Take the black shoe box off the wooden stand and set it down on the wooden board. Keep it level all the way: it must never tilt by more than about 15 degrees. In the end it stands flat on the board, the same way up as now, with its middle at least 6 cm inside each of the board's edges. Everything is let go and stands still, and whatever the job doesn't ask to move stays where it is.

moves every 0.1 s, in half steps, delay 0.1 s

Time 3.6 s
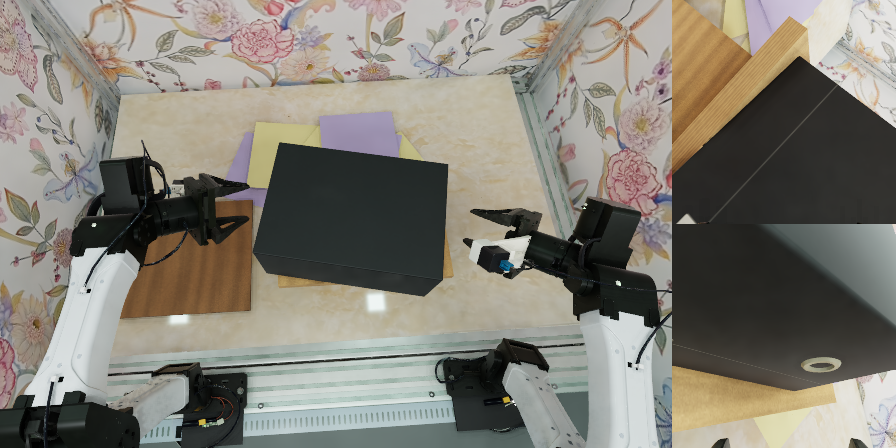C568 R560656310427544553512432573051 L462658324579547540511425566059

R492488492 L500494498
R494492496
hold
hold
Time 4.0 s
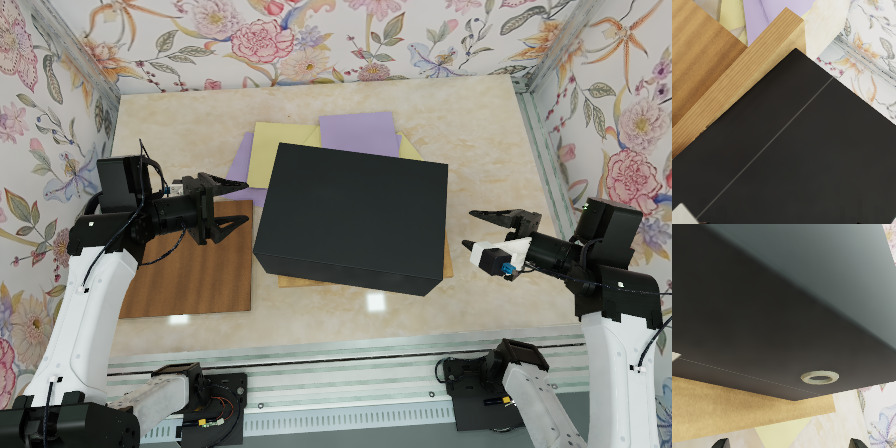C568 R559654309426543552511432573051 L463657324580546539510426567059

hold
hold
R492502502 L510498499
R480500503 L520498497
R470500506 L534498496
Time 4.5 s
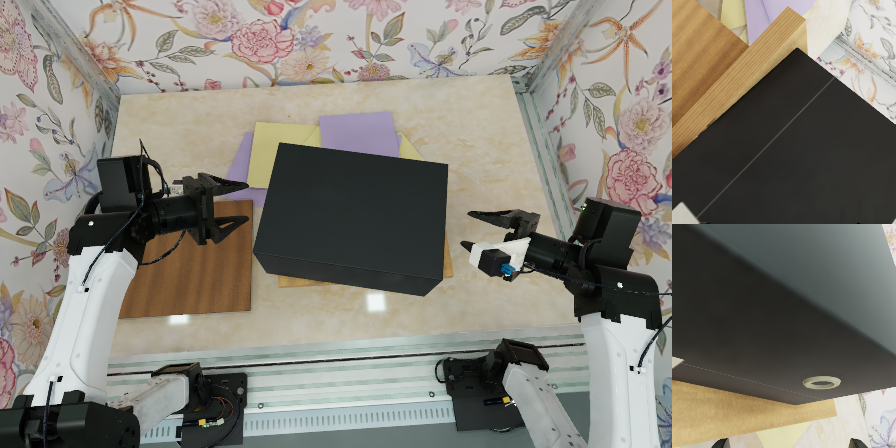C568 R557653308424542550510432573051 L463657324580546539509427568059

R471504513502508498500 L540498494
R477512519500512498500 L538500494506498504500
R481514525498514498500 L532502496506494504500
R488512529498514498500 L524504499506494504500
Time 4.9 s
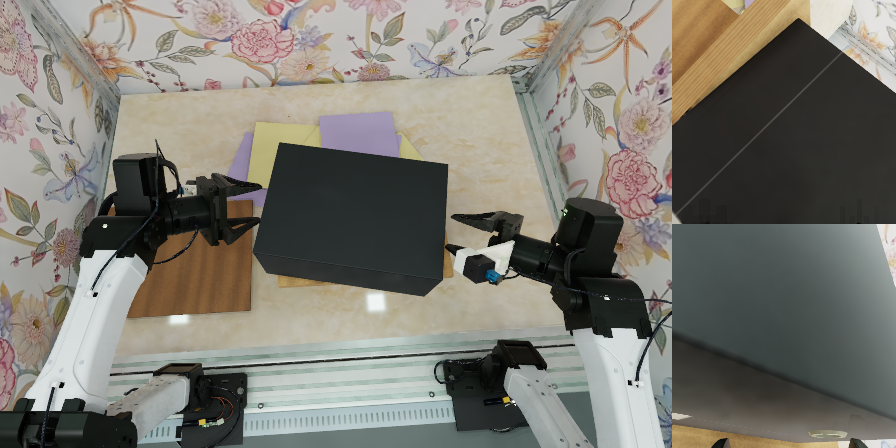C568 R550652307422541548508431572051 L469656322581546536511427568059

R492512530498514498500 L518506501504494504500
R497512526498514498500 L516504501504496502500
R493514522500510498500 L516504497
R487510511500502502500 L525498485504504498500
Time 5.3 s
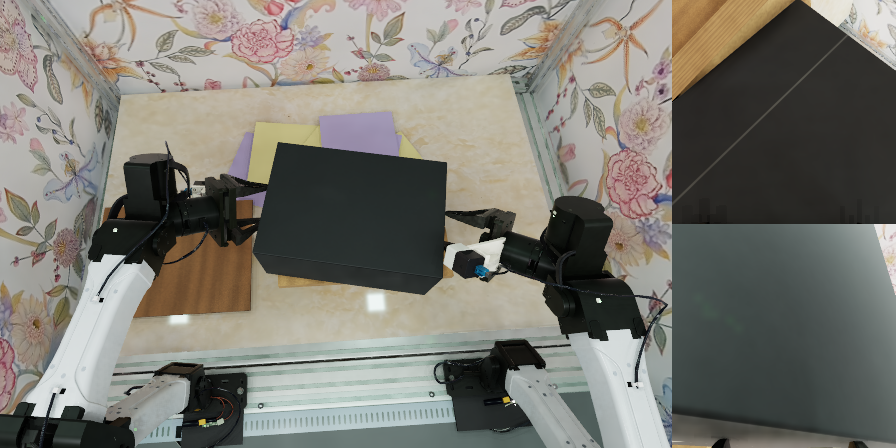C568 R548652309425542550510431572051 L472656322581546538510427568059

R480504505502492506500 L537492474504514492500
R468488494505482510500 L552480461507526484500
R459476486509474516500 L567466447507536478500
R449460479513466521500 L579448434509546472500
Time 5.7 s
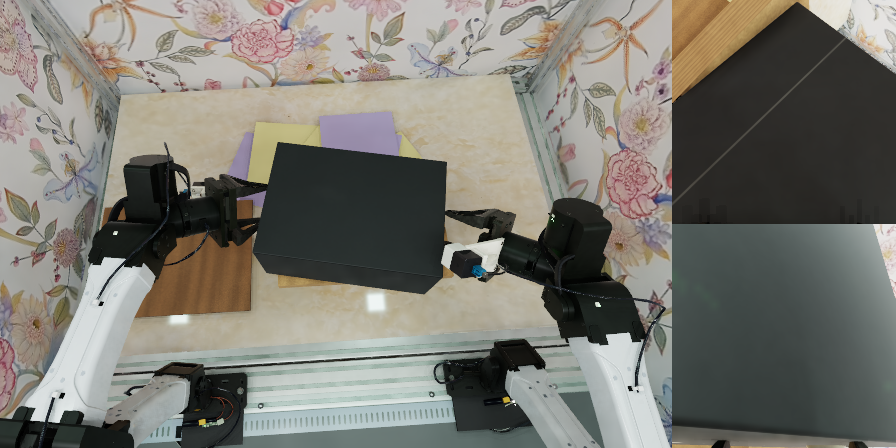C568 R548652309425542552511431571051 L472656322580546539510427567059

R437444471519458525500 L590432418512556465500
R434428469521456527500 L590414414514558463500
R432412468523454527500 L593396411516560463500
R423394474525450527500 L583380410518556463500
R415374480527448529500 L575364412516552463500
R394362491529442529500 L557354411518546463500
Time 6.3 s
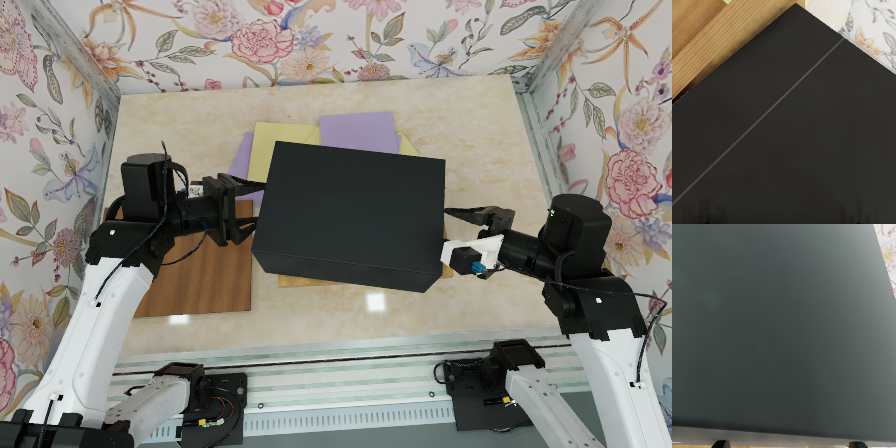C568 R547649310425542550509431572051 L471653323579547540509427568059

R376358496530438532500 L541352410520542465500
R352368501528430533500 L523360409520534467500
R338376504528428533500 L515368411520530467500
R324392501524426533500 L510378412522528467500
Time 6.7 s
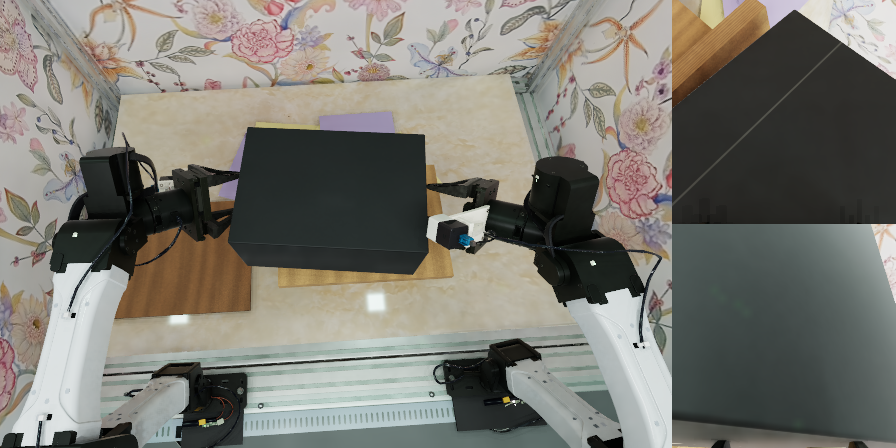C568 R535641319419542541502431573051 L458646323571549551502426568059

R316396493524424533500 L510384416522528467500
R309404480524424535500 L512392421524528465500
R303408470524424535500 L516398425524528465500
R298414456520422535500 L518402427524526463500
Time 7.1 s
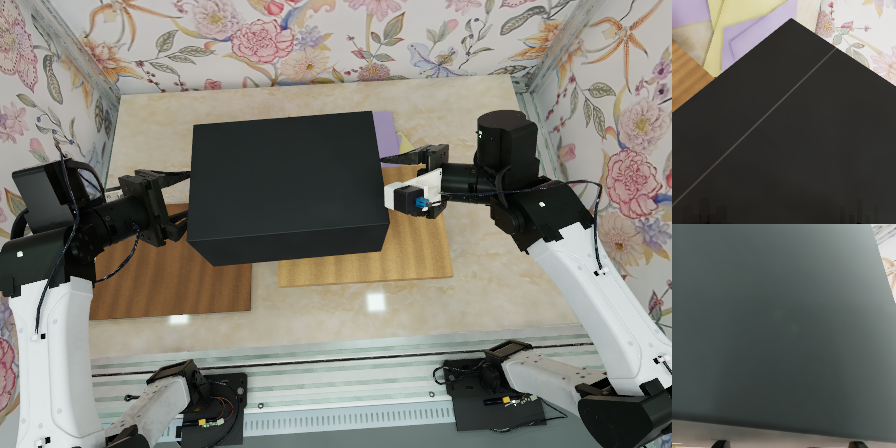C568 R519639327414542530492432573051 L442643322559551562493426567059

R295416444518422535500 L520402431526526461500
R295418430518424535500 L526402431528524459500
R298420414516424535500 L531402434528524457500
R305422400514426535500 L539404436530524457500
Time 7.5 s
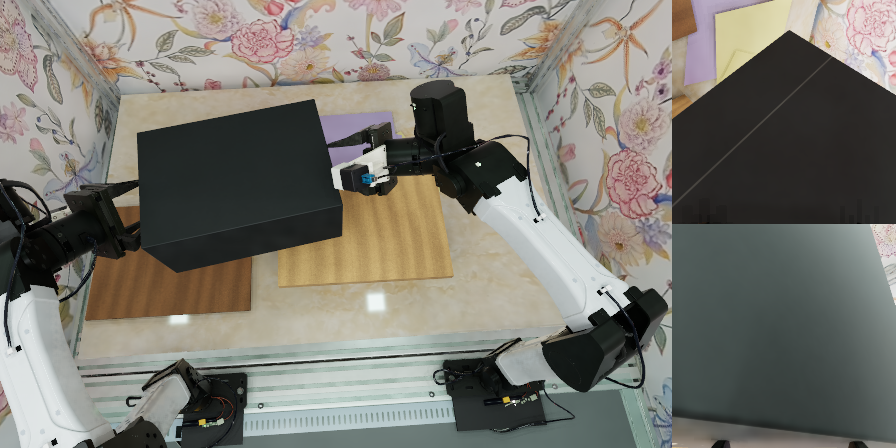C568 R496639334410541516481432571051 L421643317541555573483426566059

R309424390514428535500 L545404438532524456500
R316432375510430533500 L549414440532522454500
R319436365510430531500 L553422441534520452500
R323442353511432529500 L557430441534516452500
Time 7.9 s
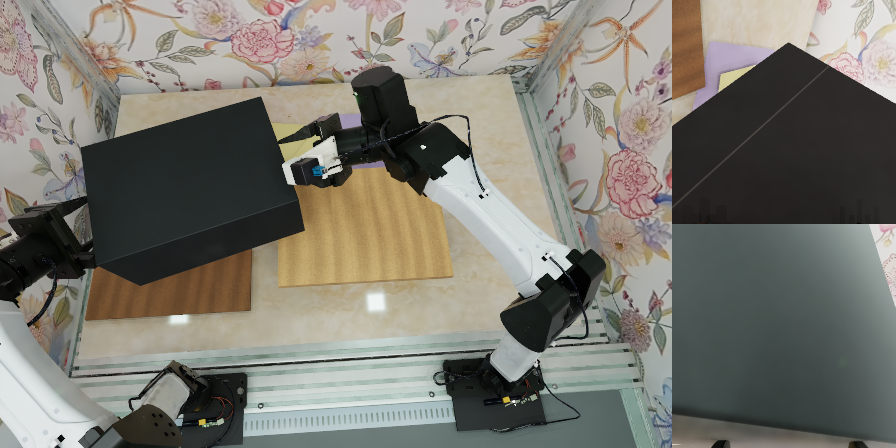C568 R477638334408540505474431568051 L404642308525557578476425562059

R328448347513434527500 L563436445538514452500
R336462341515436527500 L571450448540510454500
R340476338515438525500 L572464454542506454500
R346496336517438521500 L580490458544504454500
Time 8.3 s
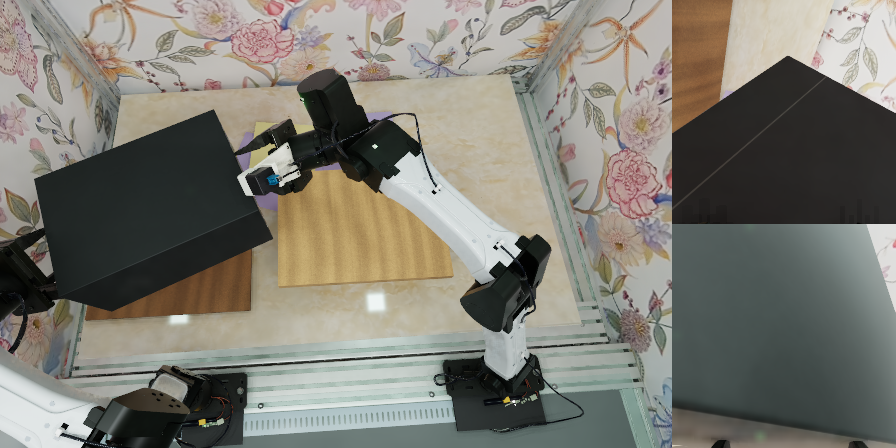C568 R461640328409541496466431564051 L391646296510559580469425559059

R350512338519440521500 L584504462546500458500
R358524345523444521500 L596514471548498458500
R360528347525446521500 L599518483550496460500
R359530349525448523500 L598524495552496461500
